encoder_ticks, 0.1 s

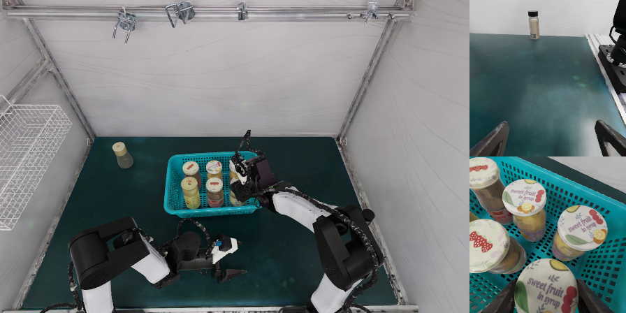R joints 26 96 59 -6 -6 -6, 402 -80 131, 61 41 -67, 57 -82 1, 58. L joints -57 108 25 65 25 8, 166 -78 76, 13 -95 -28, -99 -14 1, 84. Camera -127 -50 895, 65 -2 -76, -1 -100 1
2347,3137,2719,1984,1981,1979,58,1404,3278,2327,2793,2330,2135,84

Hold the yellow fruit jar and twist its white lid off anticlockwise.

2346,3116,2755,1959,1980,1979,38,1404,3278,2327,2793,2330,2135,84
